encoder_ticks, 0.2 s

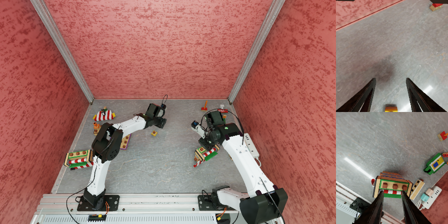R joints 14 70 70 -70 -1 -31, 249 -239 192, 33 10 -94, 68 -71 16, 37. L joints -33 127 94 -17 0 0, 483 -2 60, 55 -34 -76, -54 -84 -1, 63. Camera -122 -36 893, 63 -1 -77, -1 -100 1
2202,2843,2845,1250,2034,1696,37,1676,3490,3117,1855,2046,2052,63

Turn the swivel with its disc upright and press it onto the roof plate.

2202,2843,2845,1250,2034,1696,37,1678,3543,3293,1520,2048,2052,66
